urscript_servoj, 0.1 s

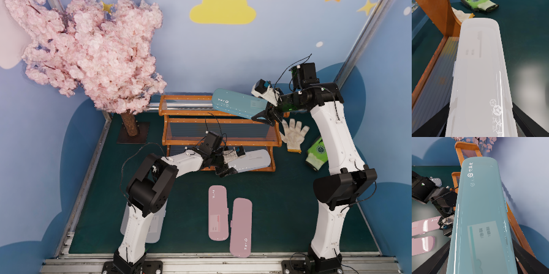R joints 10 117 140 -73 -37 -53, 453 -123 332, 38 68 -63, 92 -33 21, 71. L joints -35 123 82 -7 28 38, 396 -62 60, 23 -72 -66, -97 -17 -15, 71. Camera -117 72 877, 63 -2 -78, -1 -100 2
servoj([0.1683, 2.0433, 2.4401, -1.2823, -0.6529, -0.9280]) # right
rq_move(61) # right
servoj([-0.6053, 2.1452, 1.4396, -0.1305, 0.4816, 0.6682]) # left
rq_move(61) # left

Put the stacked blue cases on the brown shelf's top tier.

servoj([0.1638, 2.0993, 2.4864, -1.2931, -0.6608, -0.9355]) # right
rq_move(171) # right
servoj([-0.5981, 2.1786, 1.4605, -0.1422, 0.4926, 0.6794]) # left
rq_move(171) # left
